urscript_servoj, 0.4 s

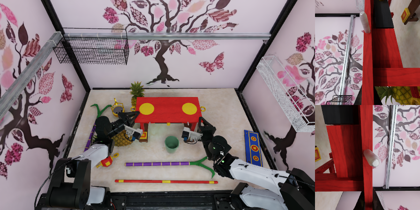R joints 39 67 20 47 33 -90, 322 -156 227, 99 12 1, -1 0 100, 8. L joints -4 80 31 50 46 90, 359 158 227, 64 -77 1, 1 0 -100, 8. Camera -118 65 880, 63 -1 -77, -1 -100 0
servoj([0.6859, 1.1753, 0.3536, 0.8289, 0.5793, -1.5650]) # right
rq_move(232) # right
servoj([-0.0640, 1.3934, 0.5332, 0.8724, 0.8032, 1.5706]) # left
rq_move(233) # left

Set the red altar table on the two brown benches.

servoj([0.6846, 1.2072, 0.3645, 0.8368, 0.5828, -1.5539]) # right
rq_move(255) # right
servoj([-0.0602, 1.4119, 0.5327, 0.8763, 0.8052, 1.5681]) # left
rq_move(255) # left
